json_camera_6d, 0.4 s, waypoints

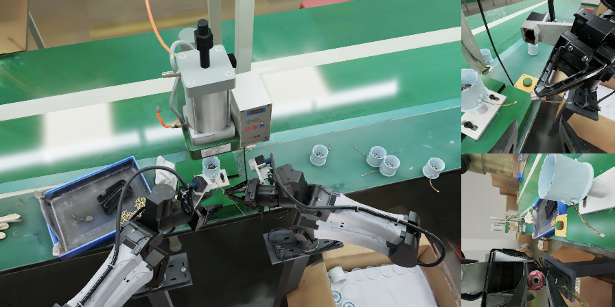R -2 110 1176, -93 -2 36, 32 44 84, 18. L -46 130 1163, 78 -22 58, 57 63 -52, 41. Camera 1215, 0 -58 -82
{"right": {"position": [-0.002, 0.110, 1.176], "rotation": [0.175, -0.900, 0.400, 0.319, 0.436, 0.841], "gripper": 0.018}, "left": {"position": [-0.046, 0.130, 1.163], "rotation": [0.252, -0.742, -0.621, 0.572, 0.632, -0.523], "gripper": 0.041}}

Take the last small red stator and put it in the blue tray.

{"right": {"position": [-0.002, 0.111, 1.175], "rotation": [0.175, -0.899, 0.401, 0.319, 0.437, 0.841], "gripper": 0.000}, "left": {"position": [-0.025, 0.117, 1.169], "rotation": [0.251, -0.739, -0.625, 0.564, 0.636, -0.527], "gripper": 0.042}}
